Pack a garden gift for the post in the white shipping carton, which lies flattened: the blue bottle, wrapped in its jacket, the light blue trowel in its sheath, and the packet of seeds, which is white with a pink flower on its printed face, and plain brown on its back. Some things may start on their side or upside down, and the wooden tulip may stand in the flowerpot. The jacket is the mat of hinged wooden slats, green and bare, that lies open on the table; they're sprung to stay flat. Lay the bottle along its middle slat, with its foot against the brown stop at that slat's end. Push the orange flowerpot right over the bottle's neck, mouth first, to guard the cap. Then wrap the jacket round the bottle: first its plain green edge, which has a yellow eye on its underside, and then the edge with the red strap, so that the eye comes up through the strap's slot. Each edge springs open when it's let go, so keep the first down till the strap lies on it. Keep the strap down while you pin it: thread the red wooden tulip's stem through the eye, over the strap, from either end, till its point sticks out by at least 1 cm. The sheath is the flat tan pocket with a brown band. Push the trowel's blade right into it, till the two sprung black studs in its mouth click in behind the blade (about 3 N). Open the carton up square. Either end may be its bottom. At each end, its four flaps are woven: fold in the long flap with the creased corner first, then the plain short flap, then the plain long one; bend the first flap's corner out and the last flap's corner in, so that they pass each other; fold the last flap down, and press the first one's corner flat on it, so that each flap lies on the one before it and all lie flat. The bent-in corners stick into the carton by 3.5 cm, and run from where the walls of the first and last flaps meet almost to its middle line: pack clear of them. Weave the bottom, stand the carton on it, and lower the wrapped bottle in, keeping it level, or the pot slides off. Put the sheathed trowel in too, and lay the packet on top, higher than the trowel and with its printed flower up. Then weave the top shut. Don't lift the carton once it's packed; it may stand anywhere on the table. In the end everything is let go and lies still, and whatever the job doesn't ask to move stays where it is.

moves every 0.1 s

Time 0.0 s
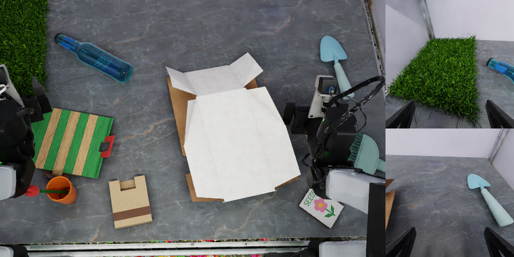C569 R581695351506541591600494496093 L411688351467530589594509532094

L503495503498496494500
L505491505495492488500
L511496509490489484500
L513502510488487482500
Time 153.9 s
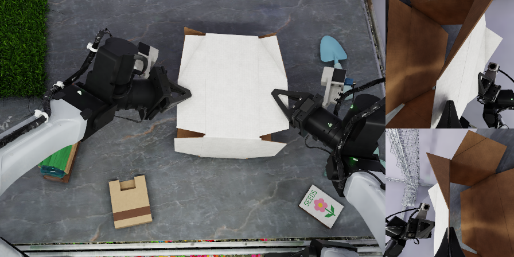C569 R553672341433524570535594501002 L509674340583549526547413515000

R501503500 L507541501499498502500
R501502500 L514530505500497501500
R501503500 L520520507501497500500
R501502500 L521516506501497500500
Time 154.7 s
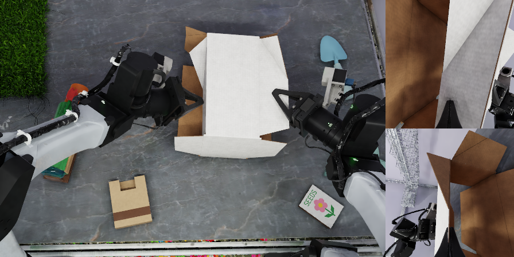C569 R554672341434525571535594500002 L516684341583549527547413514000

R499502499 L469490483497501501500
R499502499 L463490490
R499502499 L460495492
R500502499 L453503491
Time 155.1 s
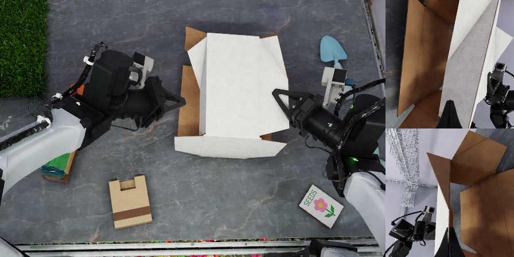C569 R554672341434525571535594500002 L504681338583549527547413516000

R500502499 L452506484
R500502499 L456506477
R499502499 L460508470499503500500
R499502499 L467509464501503499500
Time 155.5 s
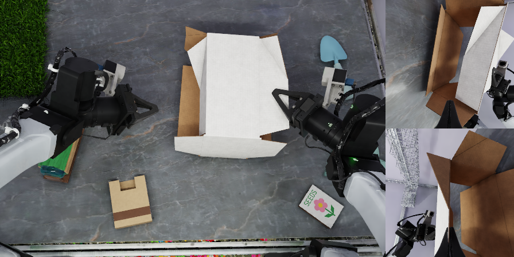C569 R554672341434525571535594500002 L490683334582550528547413517000

R499502499 L472511460503503499500
R500502499 L480509464504503498500
R500502499 L494509467505502498500
R500502499 L504511469505500499500
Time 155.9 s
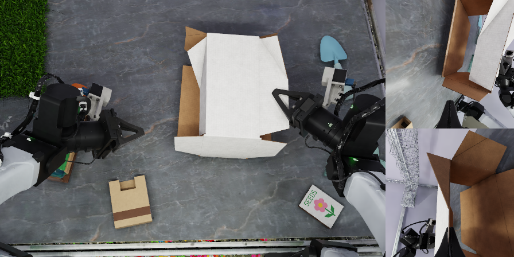C569 R554672341434525571535594500002 L484688322583550526547413516000

R499502499 L510515466503498500500
R499502499 L518516470501497500500
R499502499 L523516480500495500500
R500502499 L527517486499494500500
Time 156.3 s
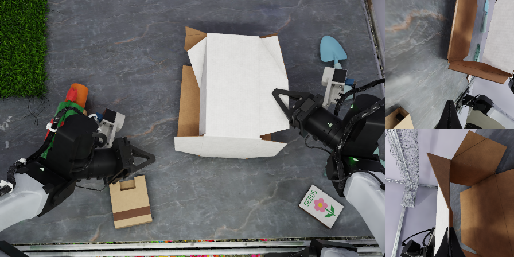C569 R554672341434525571535594500002 L490693310583551523549414514000

R500502499 L519514493499493500500
R499502499 L522510503500492499500
R499502499 L527503512502492498500
R499502499 L530500515503494497500
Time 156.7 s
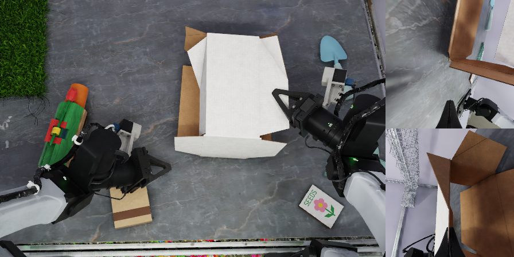C569 R554672341434525571535594500002 L499698307582552523550415516000

R500502499 L527497517504494496500
R500502499 L521497518504494496500
R500502499 L509501521501496499500
R499502499 L499504526499499501500
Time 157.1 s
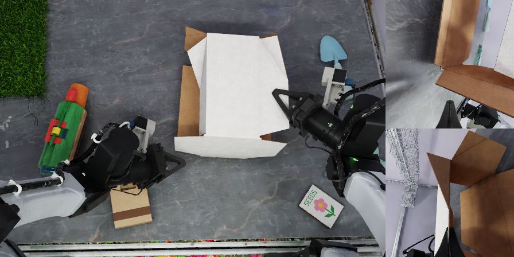C569 R554672341434525571535594500002 L507699311583550526548413515000

R499502499 L496502531
R499502499 L495504532
R500502499 L502507526
R500502499 L506507525
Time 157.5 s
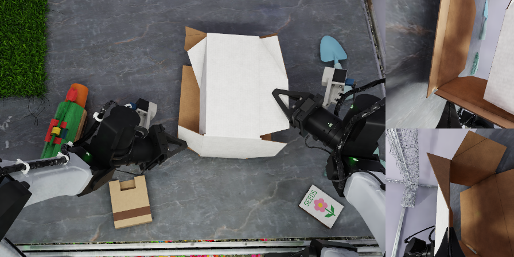C569 R554672341434525571535594500002 L508698321583549526547413515000

R499502499 L513507523498499502500
R499502499 L517507521498497503500
R499502499 L518507516499496503500
R500502499 L517506513499496502500
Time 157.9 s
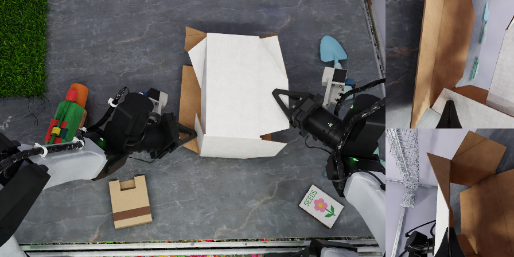C569 R554672341434525571535594500002 L514699327583550526548414515000

R499502499 L499498502499498501500
R499502499 L481490495499499500500
R499502499 L474487491
R499502499 L472478499501505501500
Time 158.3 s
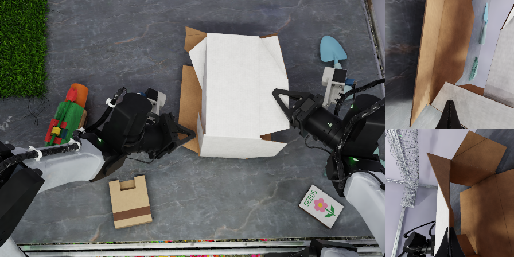C569 R554672341434525571535594500002 L512697326583550526548414516000

R499502499 L474474511503511503500
R499502499 L474489521501515506500
R500502499 L474503524499517508500
R500502499 L475520520495518510500
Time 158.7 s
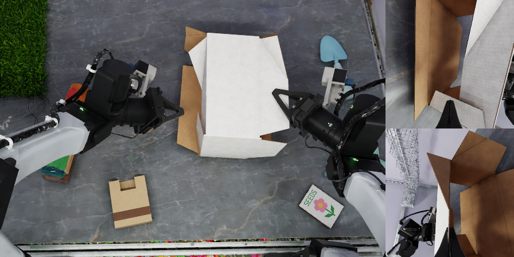C569 R554672341434525571535594500002 L505689338583551521551414506000

R499502499 L475535516492520512500
R499502499 L474538514492521513500
R499502499 L478528508493519510500
R499502499 L483528499494517507500
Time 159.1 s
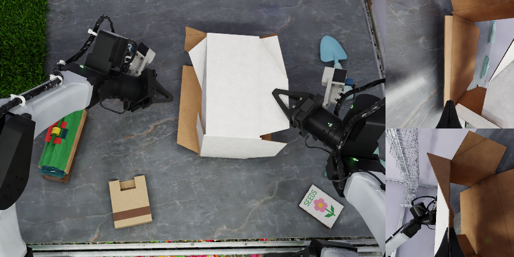C569 R554672341434525571535594500002 L500697348580560508560420500000

R499502499 L488531490494514506500
R499502499 L492529486494511504500
R499502499 L493527486494507503500
R499502499 L494522489496504502500
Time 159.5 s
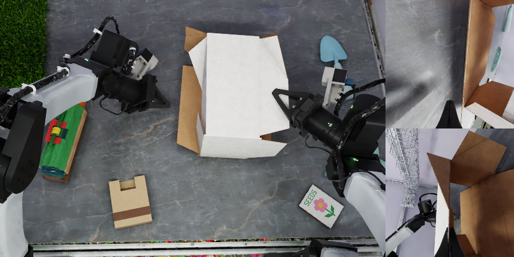C569 R554672341434525571535594500002 L498704346577564498564423495000

R499502499 L495519492497502501500
R499502499 L496520492497501501500
R499502499 L495520491496500501500
R500502499 L496512493497500501500
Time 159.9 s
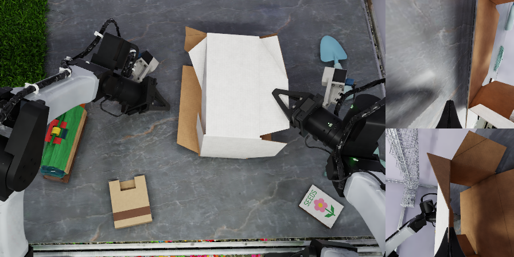C569 R554672341434525571535594500002 L498707346577564498564423494000

R500502499 L497503496
R499502499 L497501497
R499502499 L496502497
R499502499 L496502497
R499502499 L496502496
R499502499 L497502496
R499502499 L497502496
R499502499 L496502496
R499502499 L496502497
R499502499 L496502497
R500502499 L497502496
R500502499 L497502496
R499502499 L496502496
R499502499 L496502497
R499502499 L496502497
R499502499 L496502497
R499502499 L496502496
R499502499 L497502496
R499502499 L497502496
R499502499 L496502496
R500502499 L496502497
R499502499 L496502497
R499502499 L496502496
R499502499 L496502496
R500502499 L503503497
R499502499 L511504498
R499502499 L516504498
